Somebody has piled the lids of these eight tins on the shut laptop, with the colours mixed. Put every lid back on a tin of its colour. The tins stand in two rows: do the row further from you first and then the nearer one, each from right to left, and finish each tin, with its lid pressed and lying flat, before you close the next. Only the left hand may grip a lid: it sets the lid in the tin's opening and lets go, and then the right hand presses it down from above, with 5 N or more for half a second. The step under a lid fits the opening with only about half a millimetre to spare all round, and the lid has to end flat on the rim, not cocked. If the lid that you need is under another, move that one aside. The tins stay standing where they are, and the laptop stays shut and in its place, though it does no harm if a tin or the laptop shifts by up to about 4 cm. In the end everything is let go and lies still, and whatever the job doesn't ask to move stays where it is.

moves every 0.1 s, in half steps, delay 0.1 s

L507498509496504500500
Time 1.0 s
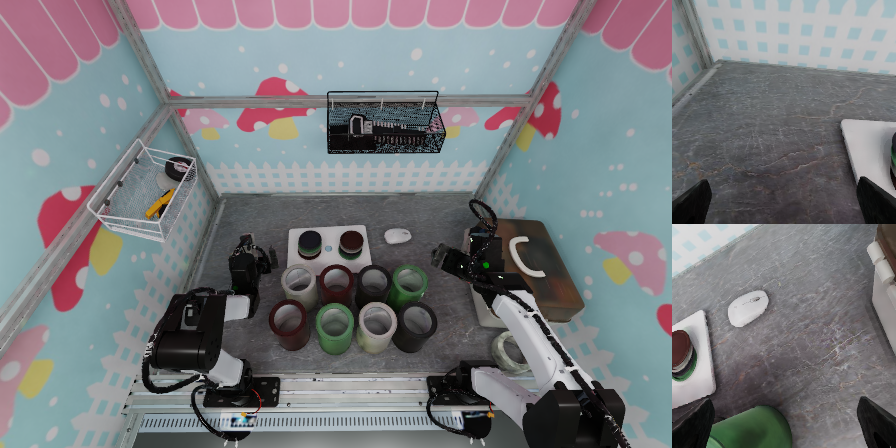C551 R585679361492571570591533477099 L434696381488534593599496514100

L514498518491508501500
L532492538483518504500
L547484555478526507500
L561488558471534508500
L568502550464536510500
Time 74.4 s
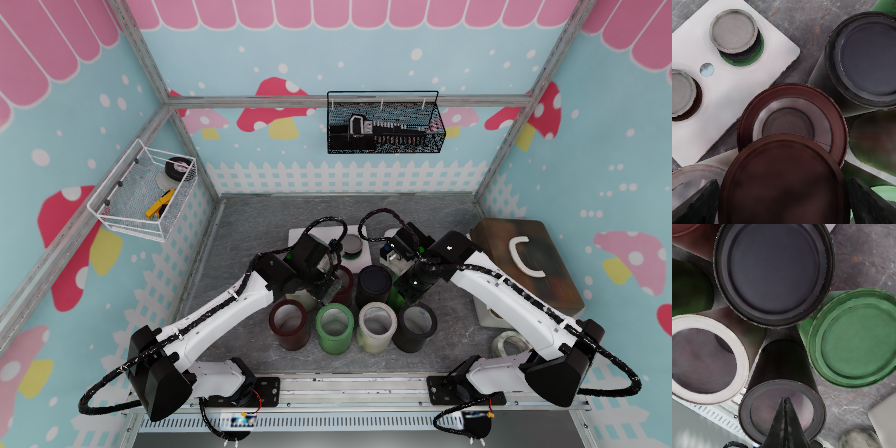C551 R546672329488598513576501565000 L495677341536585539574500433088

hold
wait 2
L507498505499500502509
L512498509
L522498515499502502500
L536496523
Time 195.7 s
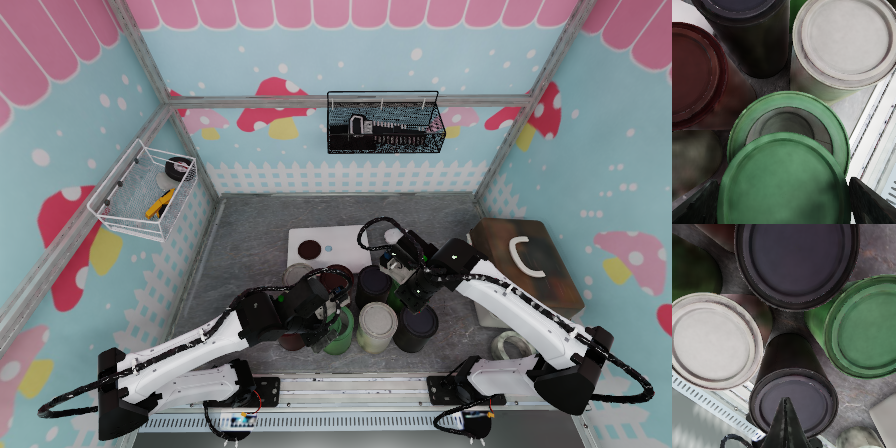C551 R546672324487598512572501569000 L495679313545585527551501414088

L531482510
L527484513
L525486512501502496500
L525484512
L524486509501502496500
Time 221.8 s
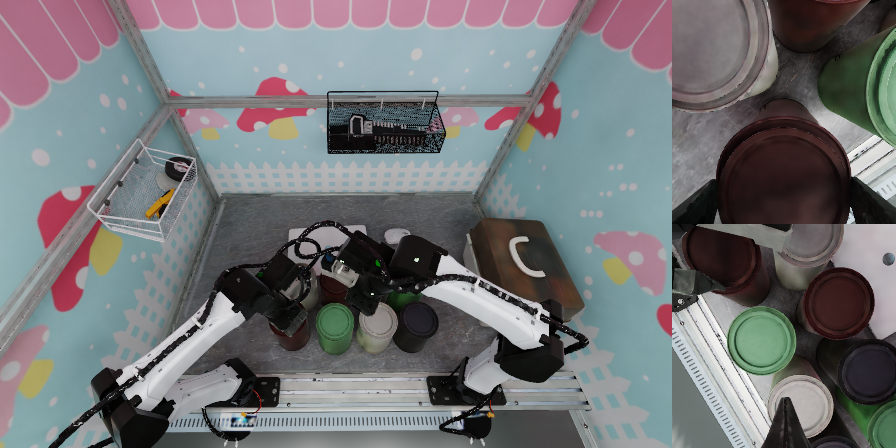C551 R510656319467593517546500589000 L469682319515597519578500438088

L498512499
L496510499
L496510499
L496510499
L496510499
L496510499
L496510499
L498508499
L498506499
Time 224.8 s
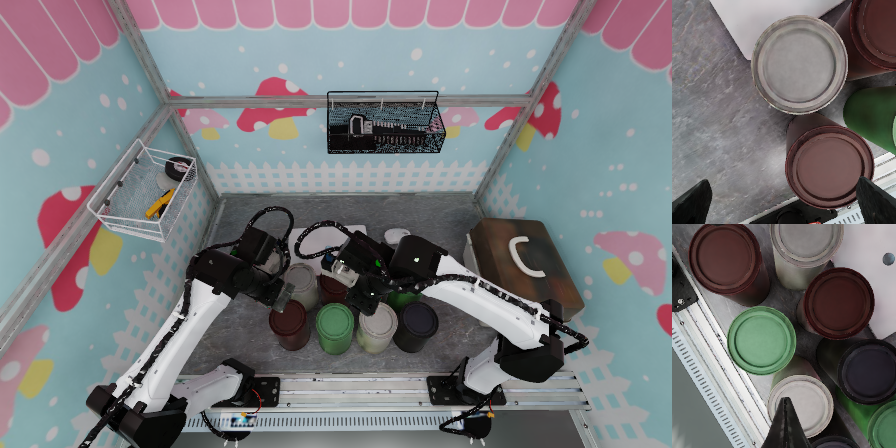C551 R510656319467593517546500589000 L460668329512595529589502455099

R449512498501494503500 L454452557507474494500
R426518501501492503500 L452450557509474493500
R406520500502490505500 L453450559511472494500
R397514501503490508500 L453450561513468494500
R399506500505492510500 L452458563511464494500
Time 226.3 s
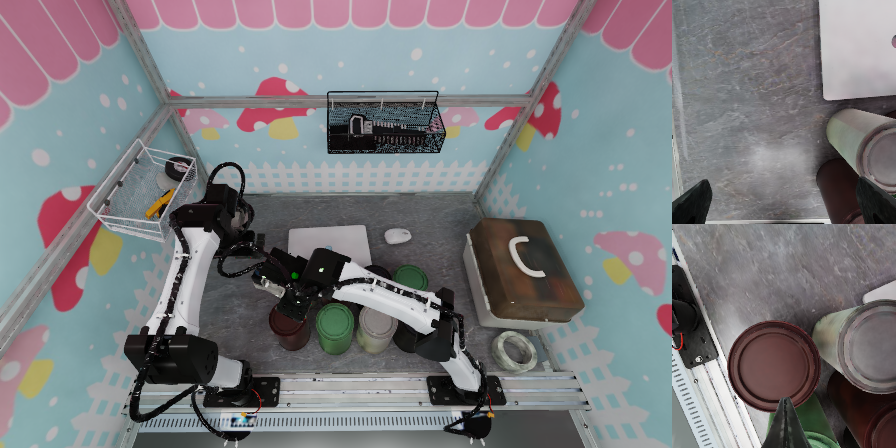C551 R470671319464593512534501594000 L437662354499596529600501500099

R476560491496494488500 L497490507
R485542488497494490500 L499494504
R485534488498496493500 L501496503
R487528489500496496500 L503498503
R487526489 L503498503
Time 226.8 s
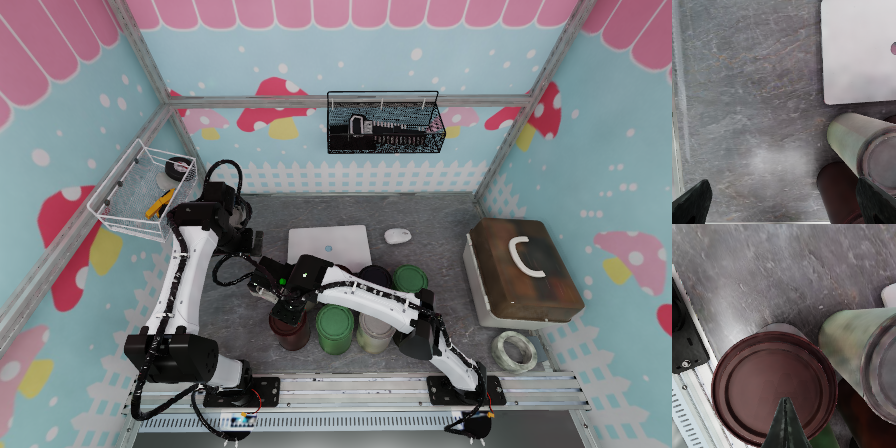C551 R468680320471595510533500594000 L436660355499595531600501501099

R503548486496496488500
R518574481492496476500
R528584479489496468500
R542606474486496458500
R540604475488496459500
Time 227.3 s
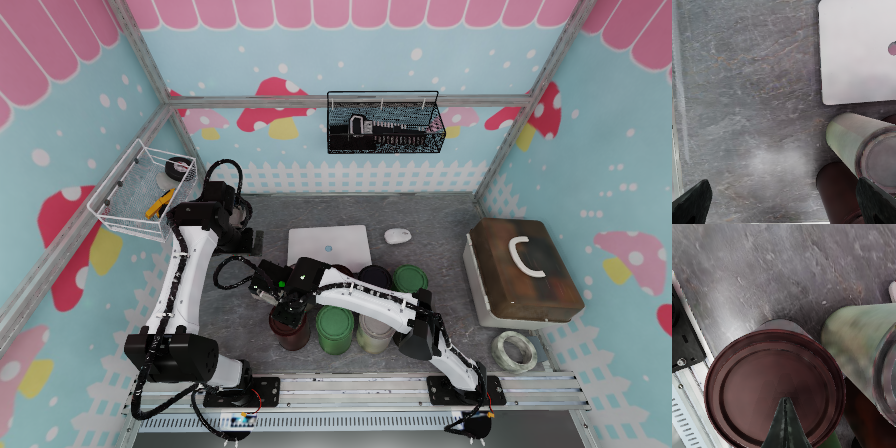C551 R468683319473596509533500594000 L437660356499595531600500501099

R539602477487496461500
R537602476487496461500
R537602476487496461500
R537602476487496461500
R537602476487496461500
R537602476487496461500
R522576481491496473500
R508550486496496483500
R505546487497496486500
R496522488498496493500
R493506491499496497500
R487492490501496503500
R483482493502496505500
R483476493503496508500
R486476492502496507500
R491484490502496505500
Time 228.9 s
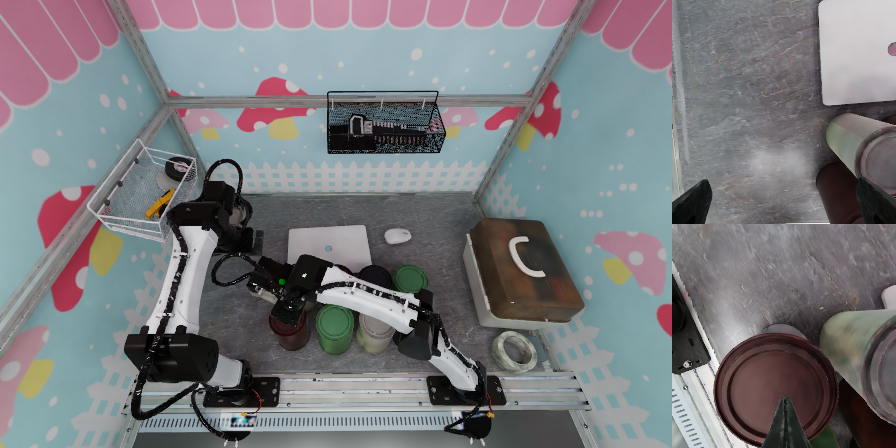C551 R467679319470595510533500594000 L437660356499595531600500501099

R491482490502496505500
R491480490502496505500
R491474490503496508500
R491468490505496510500
R491468490505496510500
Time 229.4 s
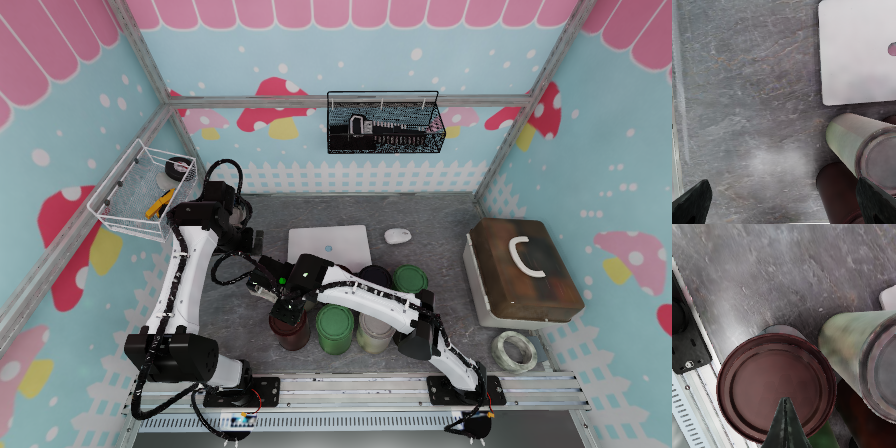C551 R467678320469595510533500594000 L437660356499595531600500501099

R491468490505496510500
R491468490503496510500
R491470490503496510500
R491472490503496510500
R491472490503496510500
R491472490503496510500
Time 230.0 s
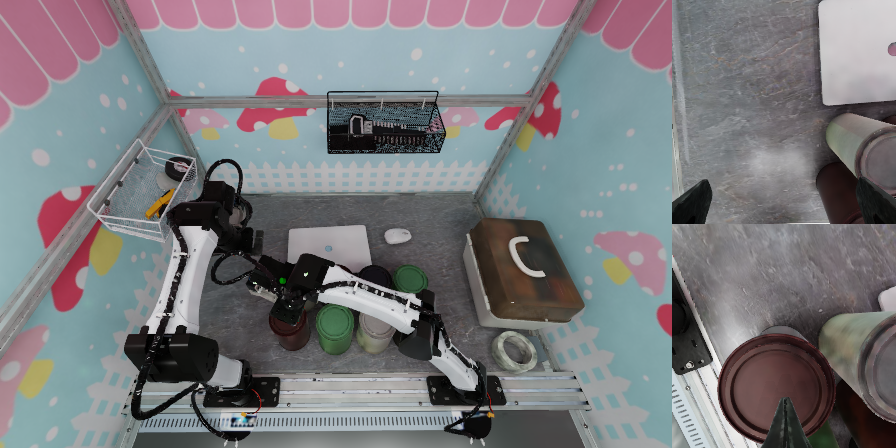C551 R467678320469594510533500594000 L437660356499595531600500501099

R493474491503496508500
R494482493502498505500
R497492497
R497498501
R497498503
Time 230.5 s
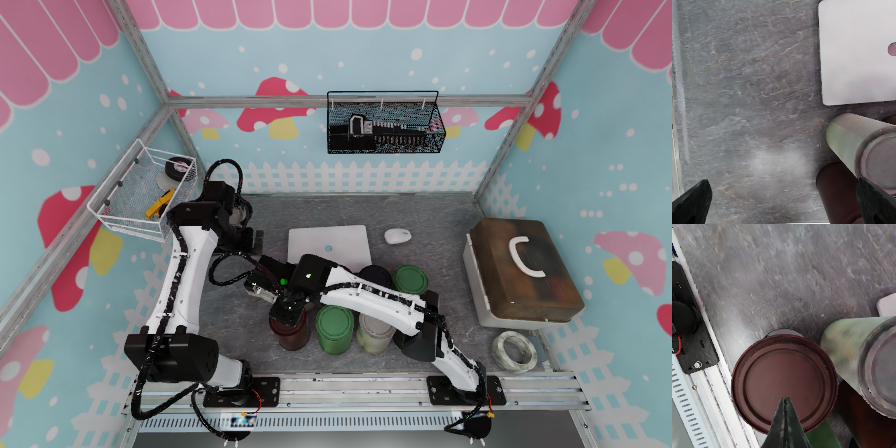C551 R466675318466593511531500595000 L437660356499595531600500501099

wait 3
R500504500
R502506501
R502506501
R502506501
R502506501
R512504496499500497540
R522502493498500495540
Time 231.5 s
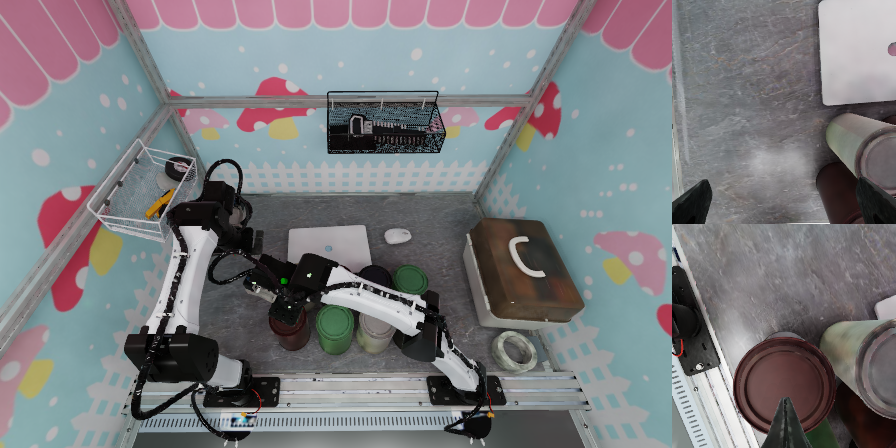C551 R466674318464593511531500595006 L437660356499595531600500501099

R544496487498500493540
R553484484498500493540
R553476484500500496540
R544474487499500497536
R541486488498500495519
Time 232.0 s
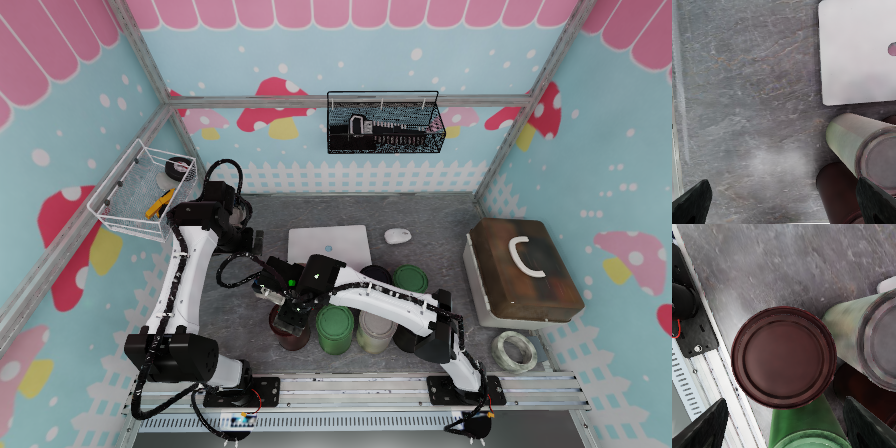C551 R473673316468594510531500595085 L437660356499595531600500501099

R537498487497500492508
R537502488497500492500
R534500490498500493500
R529498492
R526494493
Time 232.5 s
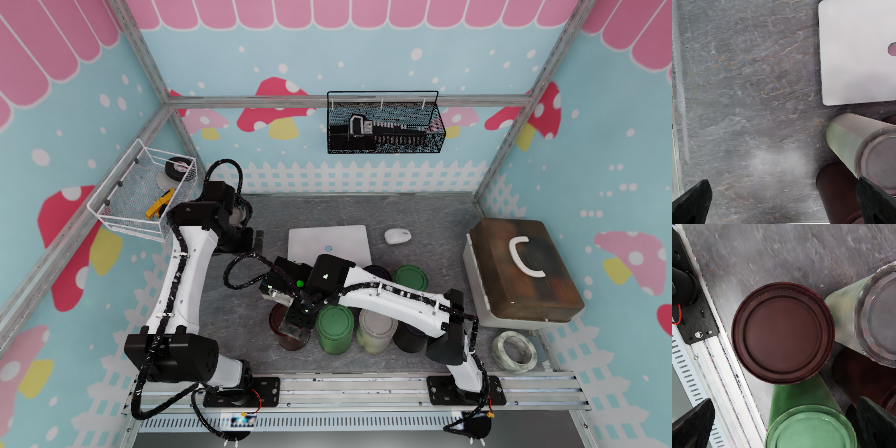C551 R478672314470595509531500595098 L437660356499595531600500501099

R527496491498500495500
R525496490
R522498493
R519500495
R517502496
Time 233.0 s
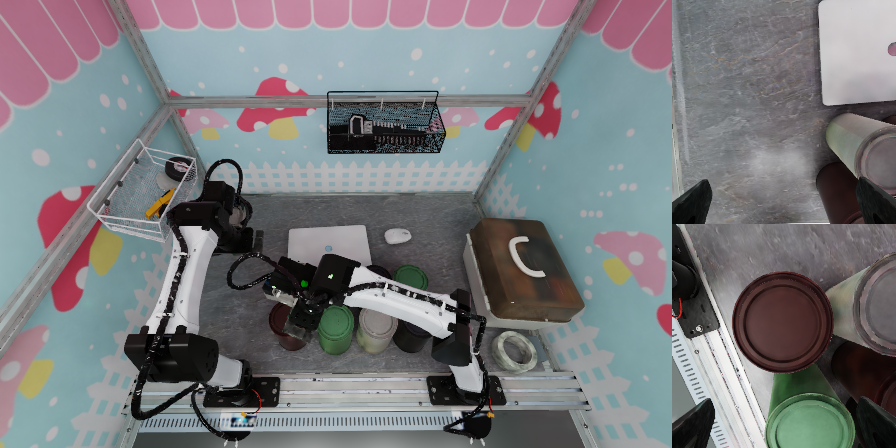C551 R480671314471595509531500595098 L437660356499595531600500501099

R515502495
R515502495
R514500497
R512500496
R510498497
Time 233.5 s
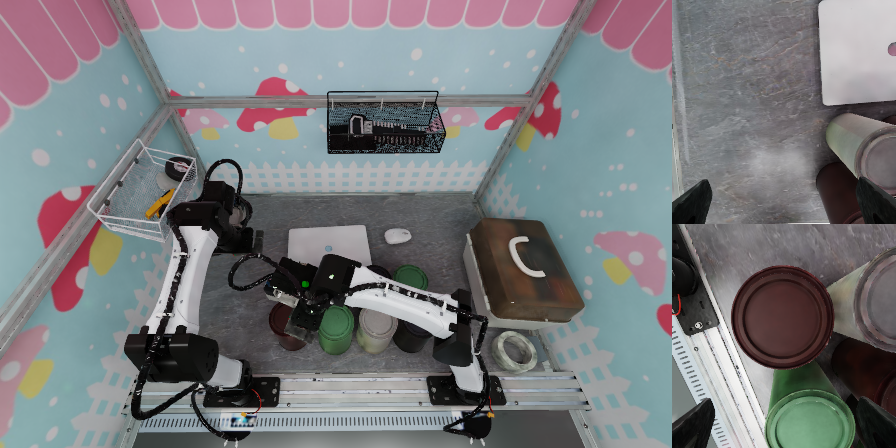C551 R481671313472595509531500595098 L437660356499595531600500501099

R504500500
hold
hold
hold
hold
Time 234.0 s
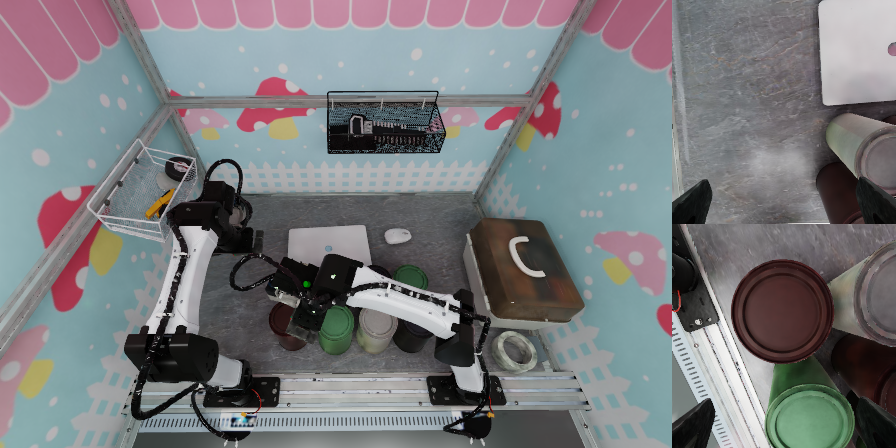C551 R482671313472596509531500595098 L437660356499595531600500501099

hold
hold
hold
hold
hold
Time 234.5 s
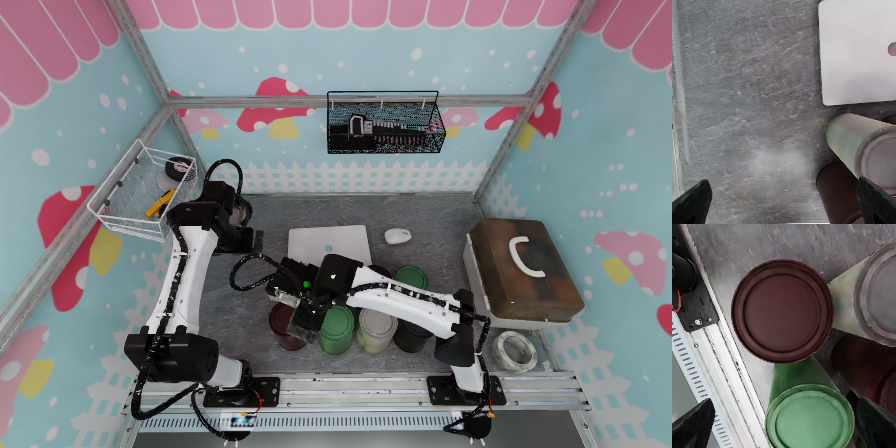C551 R482671313472596509531500595098 L437660356499595531600500501099

hold
hold
hold
hold
hold
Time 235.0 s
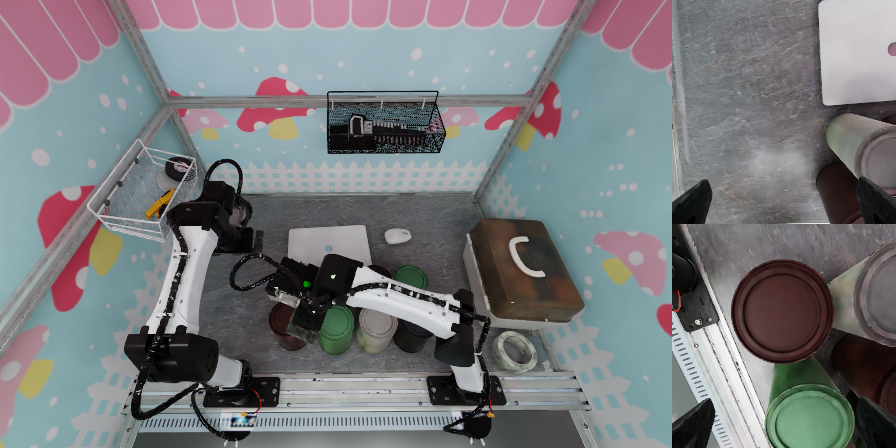C551 R482671313472596509531500595098 L437660356499595531600500501099

done
